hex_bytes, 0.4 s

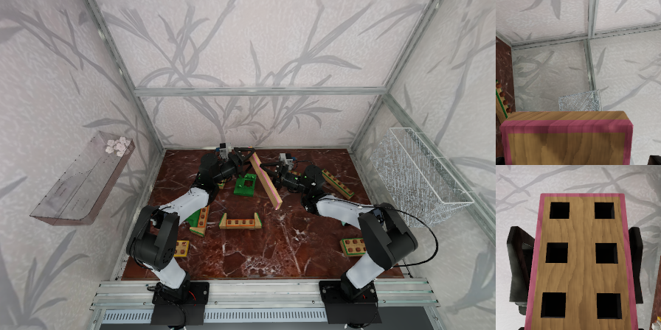R 51 608 478, -93 -9 36, -5 99 12, 63. L 11 593 536, 84 -3 54, 5 -99 -12, 83. Camera 886, -1 77 64, 100 1 0

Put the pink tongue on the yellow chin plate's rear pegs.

800805800800800800C497FB7FF7FC8008008001A0
